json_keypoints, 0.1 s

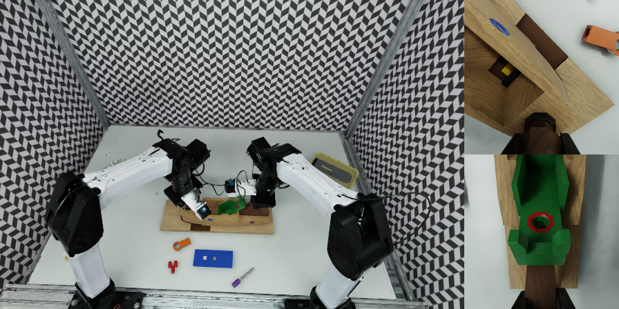R 280 -119 122, 0 19 -98, 100 -1 0, 22. L 281 103 108, 0 0 -100, -70 71 0, 31. Camera -110 -51 817, 65 2 -76, 4 -100 1
{"right": {"points": [279.1, -142.0, 239.8, 258.7, -118.8, 122.0, 300.7, -119.2, 122.1]}, "left": {"points": [280.7, 103.6, 228.2, 263.0, 121.1, 108.1, 298.5, 85.1, 108.2]}}

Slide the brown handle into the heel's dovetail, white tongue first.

{"right": {"points": [280.0, -144.8, 237.9, 250.2, -122.1, 119.9, 310.7, -122.2, 120.1]}, "left": {"points": [280.8, 105.8, 228.1, 254.5, 133.6, 108.4, 307.0, 80.7, 107.8]}}
